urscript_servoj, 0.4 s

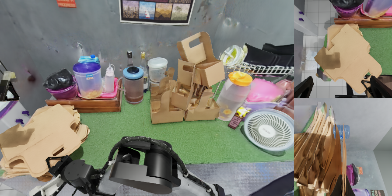R joints 77 136 68 65 17 -90, 174 258 102, 48 87 -4, 1 4 100, 5. L joints 14 77 99 -84 5 12, 275 361 324, 49 2 -87, 1 -100 -2, 93. Camera -81 -61 629, 74 -8 -67, -8 -100 4
servoj([1.3510, 2.3686, 1.1871, 1.1410, 0.2889, -1.5663]) # right
rq_move(243) # right
servoj([0.2378, 1.3376, 1.7323, -1.4617, 0.0944, 0.2057]) # left
rq_move(0) # left

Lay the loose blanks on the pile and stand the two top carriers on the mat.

servoj([1.3392, 2.4388, 1.2077, 1.2050, 0.2602, -1.5800]) # right
rq_move(255) # right
